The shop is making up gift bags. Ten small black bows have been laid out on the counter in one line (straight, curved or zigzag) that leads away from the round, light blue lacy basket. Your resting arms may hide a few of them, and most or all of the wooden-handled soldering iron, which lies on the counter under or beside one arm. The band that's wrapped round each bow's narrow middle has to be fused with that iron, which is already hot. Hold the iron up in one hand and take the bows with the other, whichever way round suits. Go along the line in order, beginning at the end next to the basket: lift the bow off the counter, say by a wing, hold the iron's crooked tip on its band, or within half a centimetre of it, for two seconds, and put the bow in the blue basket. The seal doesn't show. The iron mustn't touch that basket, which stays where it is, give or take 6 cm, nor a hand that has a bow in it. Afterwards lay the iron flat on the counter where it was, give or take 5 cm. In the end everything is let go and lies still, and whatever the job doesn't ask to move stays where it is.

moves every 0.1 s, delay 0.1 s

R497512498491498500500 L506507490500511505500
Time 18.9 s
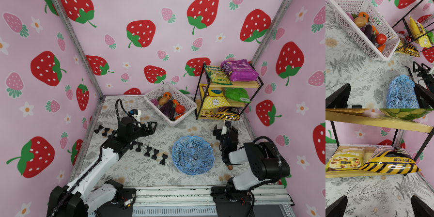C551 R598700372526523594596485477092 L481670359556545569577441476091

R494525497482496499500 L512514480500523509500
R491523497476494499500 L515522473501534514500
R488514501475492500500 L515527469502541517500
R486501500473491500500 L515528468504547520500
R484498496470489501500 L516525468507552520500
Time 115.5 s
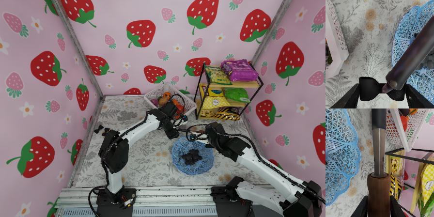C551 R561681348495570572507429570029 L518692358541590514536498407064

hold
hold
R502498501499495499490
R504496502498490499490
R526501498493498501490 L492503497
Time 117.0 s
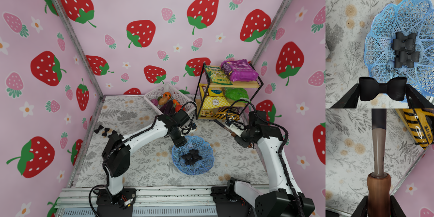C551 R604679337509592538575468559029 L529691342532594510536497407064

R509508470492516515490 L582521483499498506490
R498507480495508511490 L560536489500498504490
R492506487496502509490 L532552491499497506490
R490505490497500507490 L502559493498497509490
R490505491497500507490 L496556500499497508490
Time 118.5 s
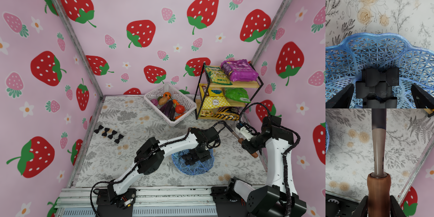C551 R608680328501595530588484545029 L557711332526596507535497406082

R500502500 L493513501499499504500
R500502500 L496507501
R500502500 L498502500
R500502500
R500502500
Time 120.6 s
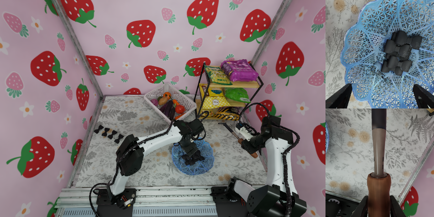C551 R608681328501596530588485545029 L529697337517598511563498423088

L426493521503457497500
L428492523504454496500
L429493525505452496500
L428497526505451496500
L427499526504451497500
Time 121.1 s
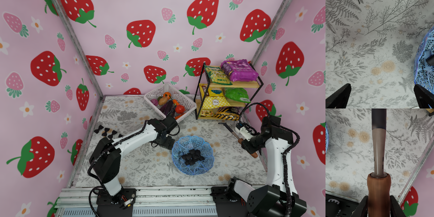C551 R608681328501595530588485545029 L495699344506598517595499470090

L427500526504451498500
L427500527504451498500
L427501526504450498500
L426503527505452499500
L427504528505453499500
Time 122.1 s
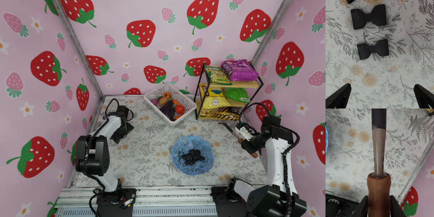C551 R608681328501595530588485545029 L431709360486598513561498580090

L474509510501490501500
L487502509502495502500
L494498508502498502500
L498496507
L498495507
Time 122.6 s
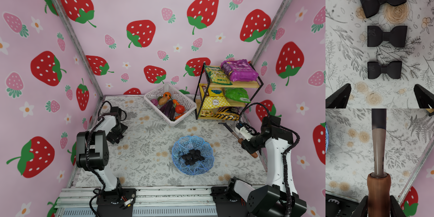C551 R608681328501595530588485545029 L423713361485598510551499586090

L498496506
L498496506
L498496505
L499498503
hold
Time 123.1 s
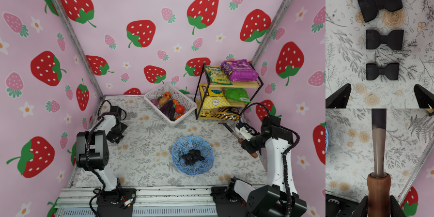C551 R608681328501595530588485545029 L422712363483598511551499586090

hold
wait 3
R499497502501499495490 L500505504502500500500
R499493505502498489490 L499511508504499500500
R484485517507488482490 L499520505502499500500
R471477527512481477490 L500528498499499500500
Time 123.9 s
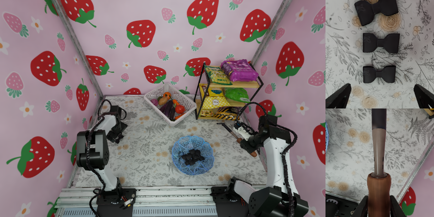C551 R606680330505595530585480549029 L422713365483598514550497586090

R449473538520470475490 L501527494
R437472545526465475490 L500521495
R430479543530464479490 L500515496499499500500
R427486541531464482490 L500513496
R439496533528470486490 L501511494
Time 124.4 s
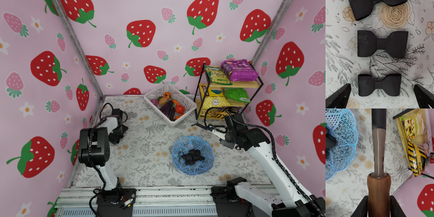C551 R578677341505585553540450577029 L422720365483598513550498587090

R449501528525474489490 L500509493
R468500523520483493490 L500506494
R480498519516490495490 L500505495
R489490517514496498490 L501505494
R494486515511499500490 L501505493
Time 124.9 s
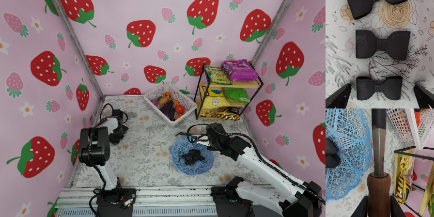C551 R562684345495576565507435576029 L422722365483598513549497587090

R499484514510501500490 L501504494
R500485513509502501490 L501503495
R501486512508502501490 L501503495498500499463
R501486511508502501490 L501503495498500499463
R501488509506502501490 L503503497499501498480
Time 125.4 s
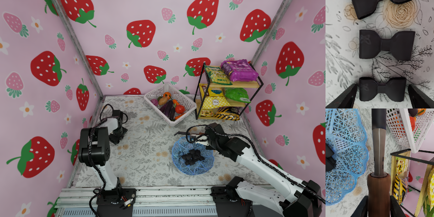C551 R560683347494573568505432573029 L421722364481597512549499587069

R500491506505501500490 L503503498499501498490
R500493504503501500490 L503503498499501498490
R500495502 L503503498499501498490
R500497501 L503495488495500498490
R500497500 L503488479491499498490
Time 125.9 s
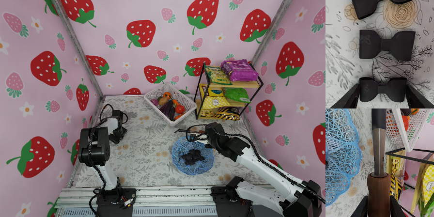C551 R561682348496570571506429570029 L421722364481597512549499587064

R500497500 L508469489495505498490
R499497500 L513451500499511499490
R499497500 L525444510505525501490
R499498500 L536444514510538502490
R500497500 L550457504508548502490
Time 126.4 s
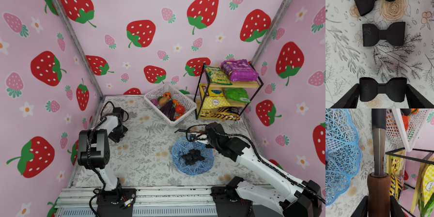C551 R561682348496570571506429570029 L425713362483598511559501581064

R500498500 L557469498507553503490
R499498500 L563478493506556503490
R499498500 L565481493507558502490
L567478498510559500490
L568476500511559499490
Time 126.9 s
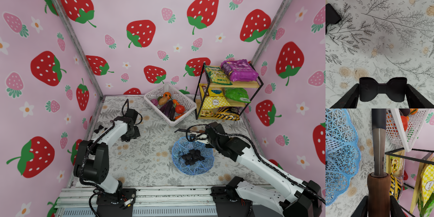C551 R561681349496569572506428570029 L449706359493597523596501527064

L569475500512559497490
L570475499512559496490
L570475496512560494490
L571474495512560493490
L571472496512560491490
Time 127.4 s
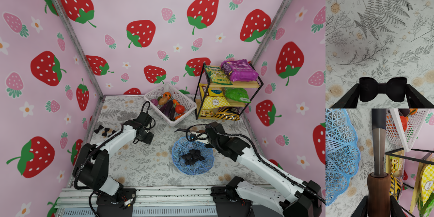C551 R561681349496569572506428569029 L475704354514596525590499457064

L573470497511560490490
L566472506510550490490
L558476510509540490490
L554479511507527492490
L555480510506519493490
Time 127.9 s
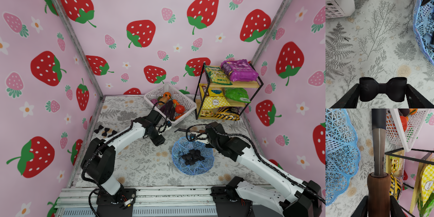C551 R561681349496569572506428569029 L497700352533593515550497414064

L553481511505513494490
L546482512504508494490
L536482513503505495490
L531482512502503495490
L526479510503503495490
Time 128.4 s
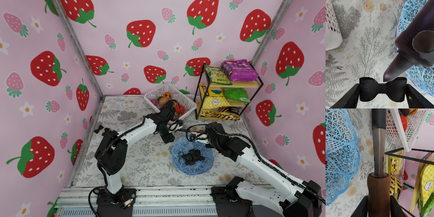C551 R561681349496569572506428570029 L512700355536592512538497408064

L522476507503502495490
L516474506503502495490
L513472506504501495490
L511476506503501495490
L510480505503501495490
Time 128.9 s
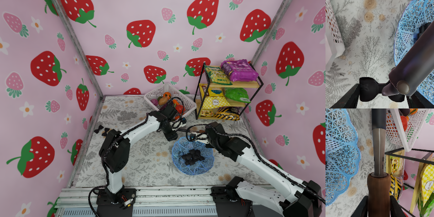C551 R561681349496570572507429570029 L516697357537592512537497407064

L510482505503502495490
L510482505503502495490
L510482505503502495490
L511482505504502495490
L510485505503501495490
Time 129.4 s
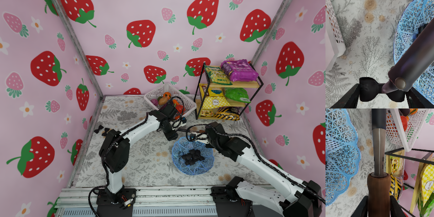C551 R561681349496570572507429570029 L516695357537592513537498407064

L507490502502501497490
L505493501502501498490
L504495500
L502497500
L501498501
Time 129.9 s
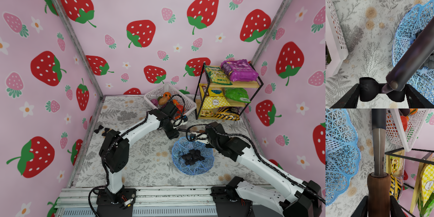C551 R561681349496570572507429570029 L518693358540591514537498407064

L501498501
L500498501
L500498501
hold
hold
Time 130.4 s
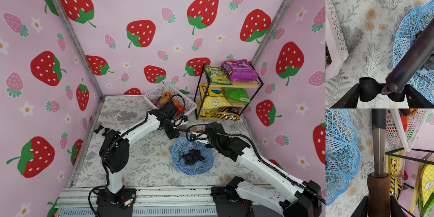C551 R561681349496570572507429570029 L519692358540590514536498407064

hold
hold
hold
hold
hold
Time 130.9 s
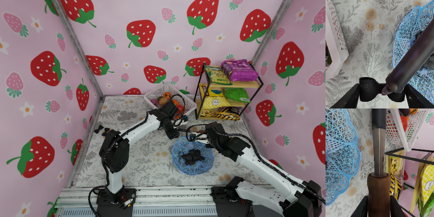C551 R561681349496570572507429570029 L519692358540590514536498407064

hold
hold
hold
hold
hold
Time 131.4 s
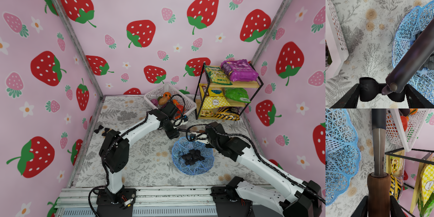C551 R561681349496570572507429570029 L519692358540590514536498407064

hold
hold
hold
hold
hold
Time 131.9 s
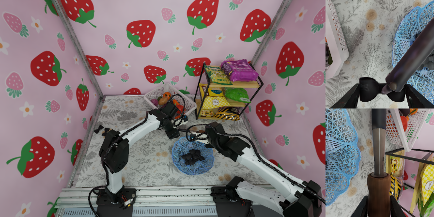C551 R561681349496570572507429570029 L519692358541590514536499407064

hold
hold
R503498501499495500490
R505495502498491499490
R527502496493499500490 L493503497500501500490
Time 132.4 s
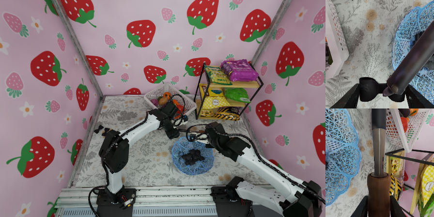C551 R561681349494570571506429570029 L519692358541590515536499407064

R547509488489509501490 L486505494
R550509479482519505490 L471507488499498501490
R542508471477524509490 L461506485497495503490
R537505467474527515490 L472505478496492506490
R539505464473531519490 L489504471494492509490
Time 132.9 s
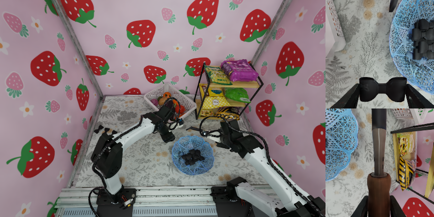C551 R578680345503579561526441576029 L510693353539591515538499407064

R549507462474536522490 L519508459493495512490
R550509461476537523490 L539511449491497514490
R546509464480534523490 L558514454494499510490
R540508468485531522490 L567521464496499507490
R526507475489522518490 L544542475496497507490
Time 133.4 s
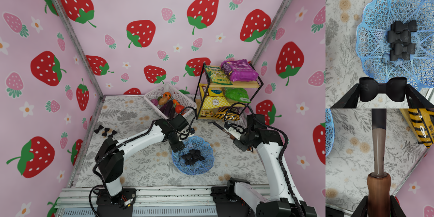C551 R602679334509592539575468558029 L525691336532594511534500406064

R515507481492515515490 L523555483496496508490
R501506489494505511490 L504556492496495507490
R493505493496500509490 L498553498497495507490
R491504495497498507490 L497545501498496506490
R491504495497498506490 L497538500498497505490
